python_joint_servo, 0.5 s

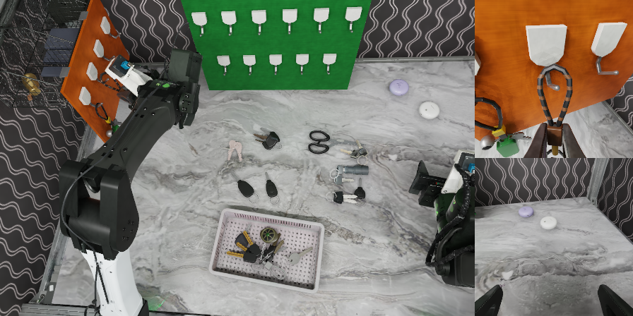R joints -2 90 14 57 6 5, 364 -343 88, 93 -16 -33, -18 -98 -4, 90. L joints -13 118 98 -39 -71 -62, 482 362 225, 35 90 -26, 93 -35 6, 14. Camera -3 -1 868, 44 13 -89, 7 -99 -11
right.servo_j([-0.040, 1.567, 0.243, 0.992, 0.110, 0.083])
right.gripper.move(0.090)
left.servo_j([-0.234, 2.052, 1.707, -0.681, -1.234, -1.075])
left.gripper.move(0.014)

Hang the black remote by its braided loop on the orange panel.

left.servo_j([-0.227, 2.090, 1.706, -0.700, -1.236, -1.087])
left.gripper.move(0.010)
